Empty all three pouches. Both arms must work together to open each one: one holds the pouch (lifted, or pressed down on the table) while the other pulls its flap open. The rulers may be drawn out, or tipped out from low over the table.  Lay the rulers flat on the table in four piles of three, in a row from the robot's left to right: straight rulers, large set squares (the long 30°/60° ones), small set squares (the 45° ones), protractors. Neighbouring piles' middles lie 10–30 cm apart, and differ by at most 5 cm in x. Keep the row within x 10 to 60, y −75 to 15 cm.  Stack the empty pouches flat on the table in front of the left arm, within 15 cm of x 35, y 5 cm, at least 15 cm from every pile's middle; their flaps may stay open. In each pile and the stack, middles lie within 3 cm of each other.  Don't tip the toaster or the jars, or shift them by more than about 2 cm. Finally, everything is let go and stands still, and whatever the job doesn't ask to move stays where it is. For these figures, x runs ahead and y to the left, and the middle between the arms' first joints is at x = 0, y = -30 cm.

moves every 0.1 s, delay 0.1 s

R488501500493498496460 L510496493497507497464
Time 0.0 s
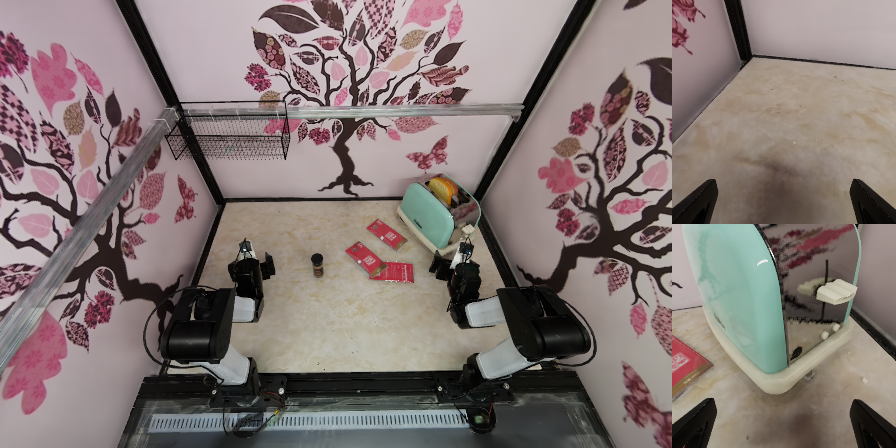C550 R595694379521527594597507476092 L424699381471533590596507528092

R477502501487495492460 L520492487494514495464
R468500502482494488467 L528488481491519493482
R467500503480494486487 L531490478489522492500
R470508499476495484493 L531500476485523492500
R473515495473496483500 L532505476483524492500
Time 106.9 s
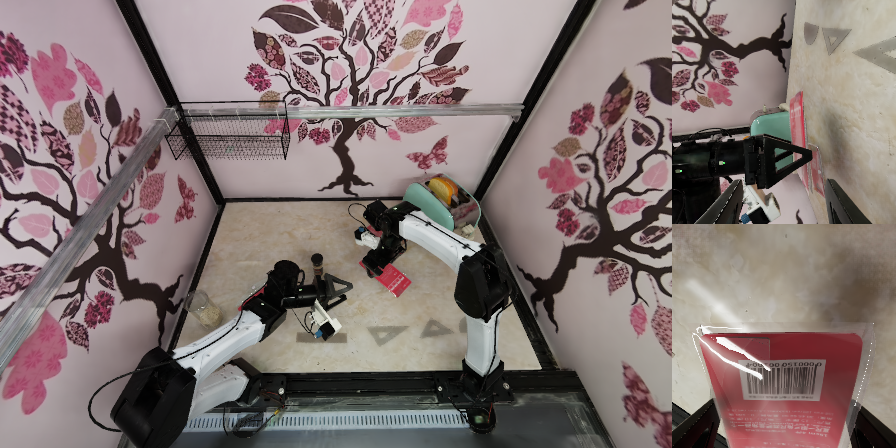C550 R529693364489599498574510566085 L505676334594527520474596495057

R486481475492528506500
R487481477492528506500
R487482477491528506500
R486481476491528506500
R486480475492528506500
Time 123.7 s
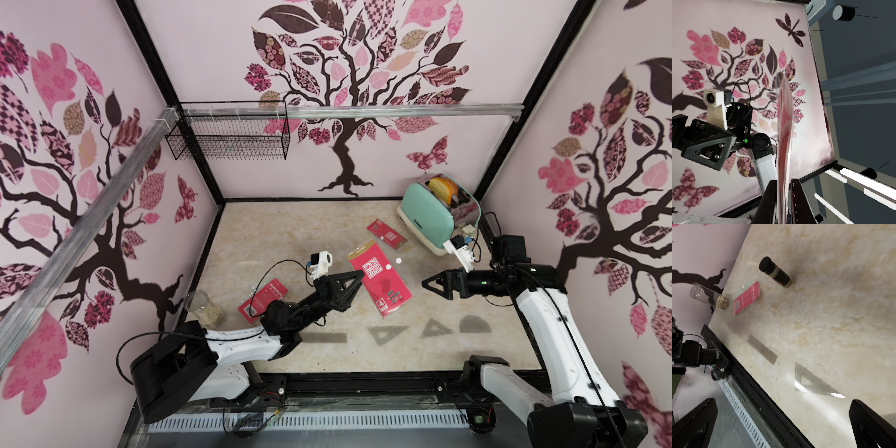C550 R558662337427559534568561541091 L511632327579450536455413478009

R519466501520513487500 L495466503504488491500
R519466502519514486500 L498484505517477505500
R520465502519515485500 L501496507531465518500
R520464502519515484500 L503503507542456527500
R520464502519516484500 L505504505548451532500
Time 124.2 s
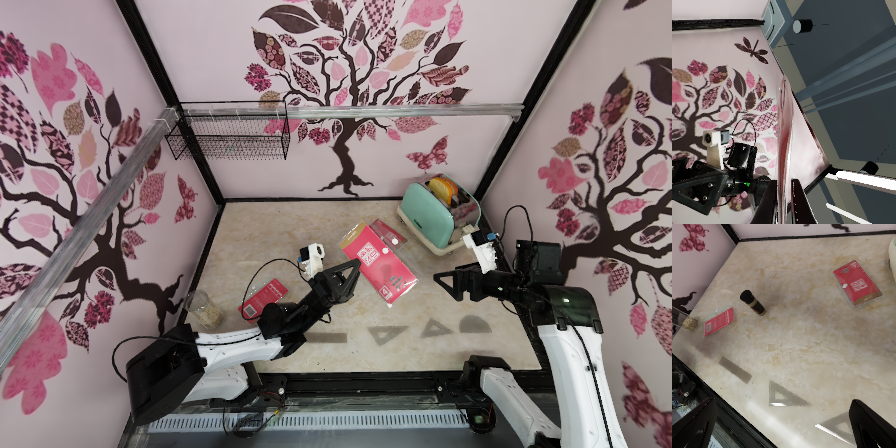C550 R564649335442559556581540542091 L509619326567438540454423456009

R520465502518516484500 L505505505548452532500
R520467503517515486500 L506505505544456530500
R520470504516515488500 L506505504538462527500
R518478505513512492500 L507506504526473521500
R515479503512510493500 L507506504521477518500
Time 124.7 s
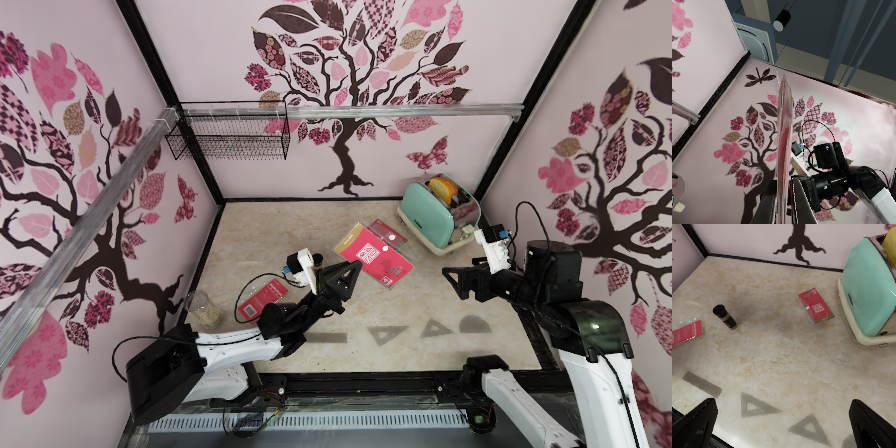C550 R568638334462557572592517535091 L509619325565436540514459410009

R514478503512509494500 L507507505518480516500
R512476502512508494500 L508507505516481516500
R511476501512508495500 L508508505514483515500
R511477501512508496500 L508508505513484514500
R512478501511508496500 L508508505512485514500
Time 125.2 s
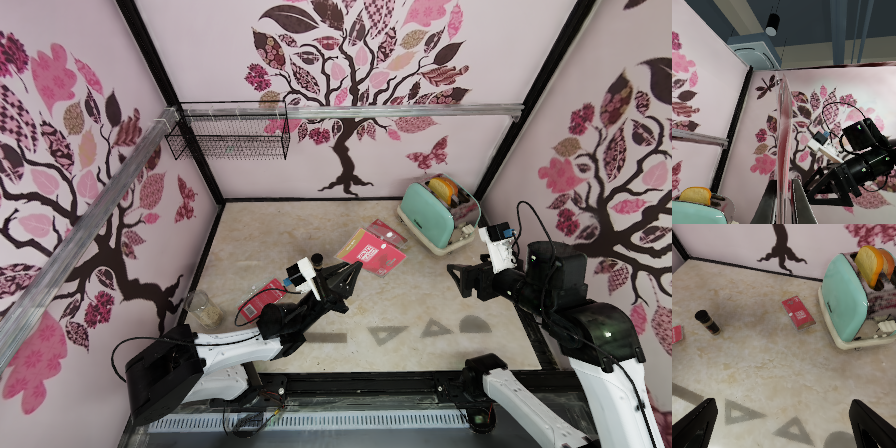C550 R571634334470555578595508530091 L509619325565435539538483409009

R513478501511508496500 L508508506512485514500
R511480501510507498500 L508508506508488512500
R509484500509505499500 L509509506519478518500
R508487500507504500500 L509509506531467525500
R506488500507503500500 L509509506541457532500
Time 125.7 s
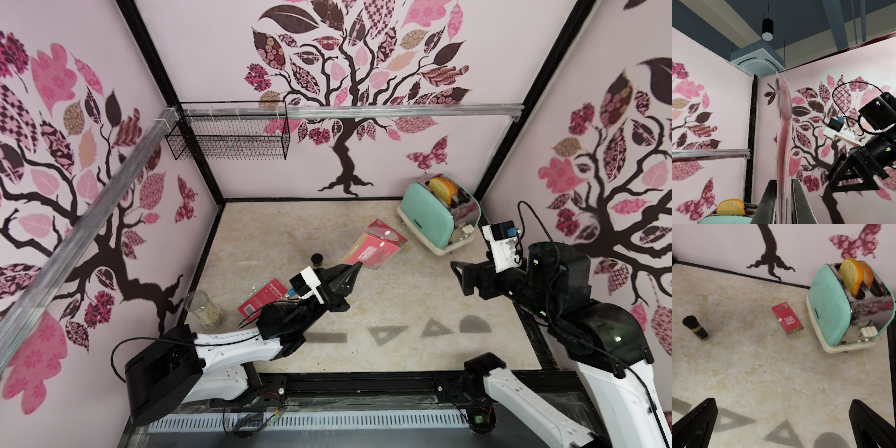C550 R573631335476553581596503526091 L509619324565434539555506417009

R505488499507502501500 L509509506547451535500
R504488499507502501500 L509509506550449536500
R503489500506502501500 L509509506551447537500
R502492502504501500500 L509509506551447537500
R500495502 L509510506551447538500
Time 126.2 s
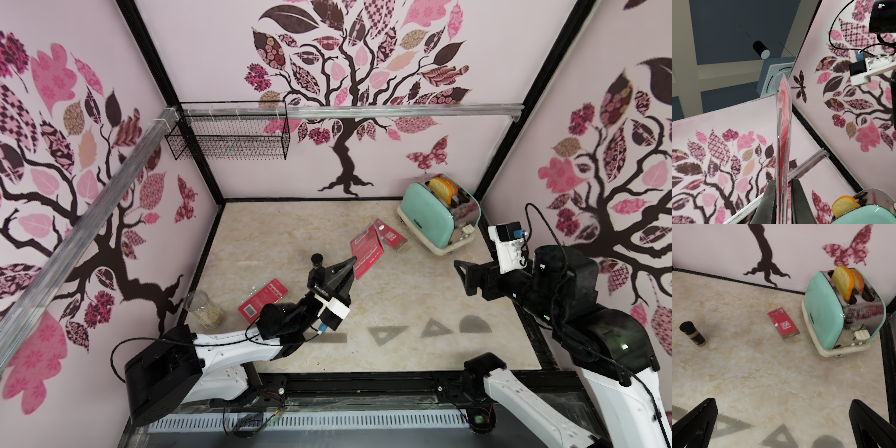C550 R574629334478549584597502524091 L509620325566434537575562478009

R500497501 L509510506536461529500
R500498501 L509510506521475520500
L509510506509487513500
L509510506503493509500
L509510507500496508500
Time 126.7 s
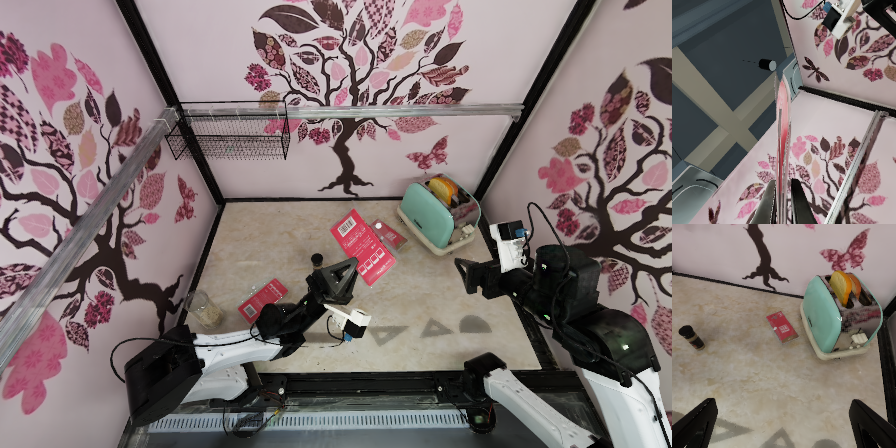C550 R574628334479548585597501524091 L509620326567435537557576531009

L509510507498497507500
L508509506497498506500
L506507505497499504500
L504504503
L502501502
